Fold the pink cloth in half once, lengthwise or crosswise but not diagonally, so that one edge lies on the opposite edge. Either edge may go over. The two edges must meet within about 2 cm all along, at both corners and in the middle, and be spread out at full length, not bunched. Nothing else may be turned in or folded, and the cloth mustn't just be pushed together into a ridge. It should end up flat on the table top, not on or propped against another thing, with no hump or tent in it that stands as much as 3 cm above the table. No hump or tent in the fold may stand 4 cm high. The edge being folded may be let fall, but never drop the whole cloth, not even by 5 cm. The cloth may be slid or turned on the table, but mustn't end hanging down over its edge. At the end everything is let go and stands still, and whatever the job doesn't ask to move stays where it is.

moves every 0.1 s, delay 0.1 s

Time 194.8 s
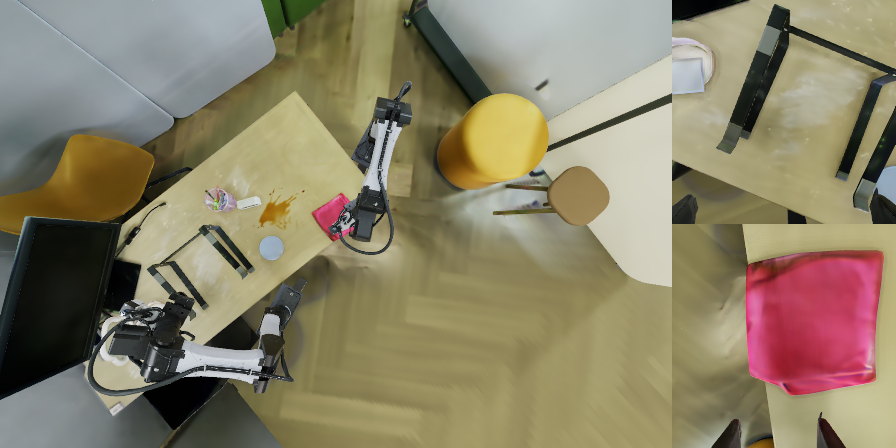C587 R516755266478597488447499585039 L381708198460589521548501588092

R502503497
R502503498
R502503499
R502503499
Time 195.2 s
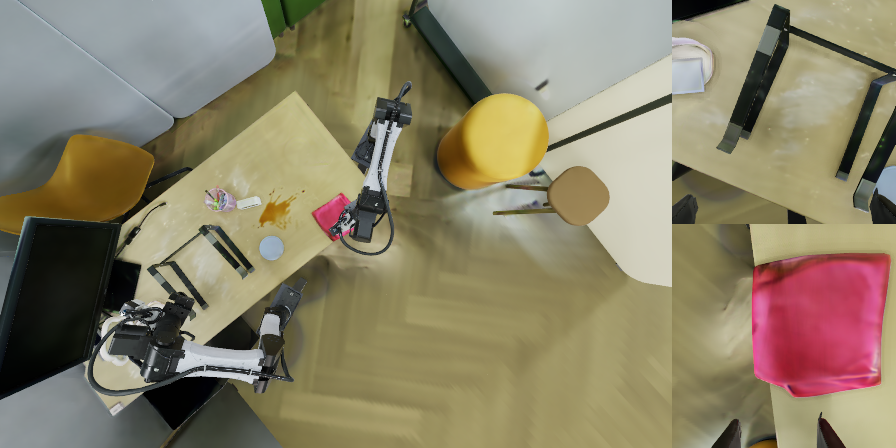C587 R516755265478597486446500584039 L381708198460589521548501588092

R502502499
R501502499
hold
hold
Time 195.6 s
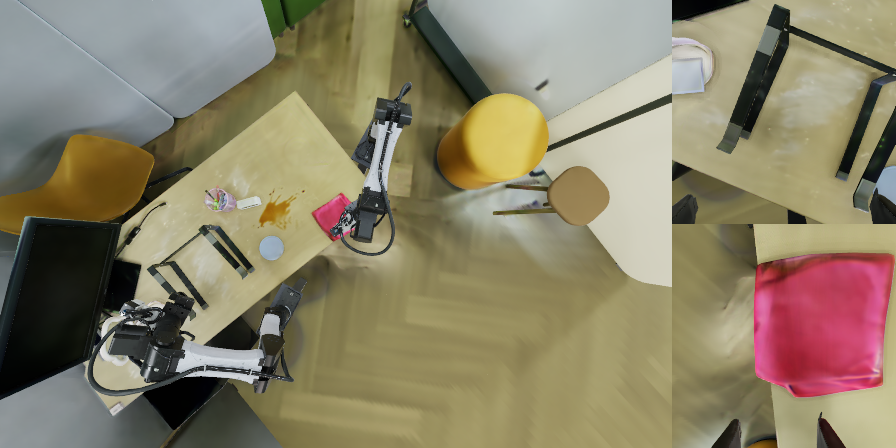C587 R516756265478597486445499584039 L381708198460589521548501588092

hold
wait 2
R499504497
R498509494
R495521489
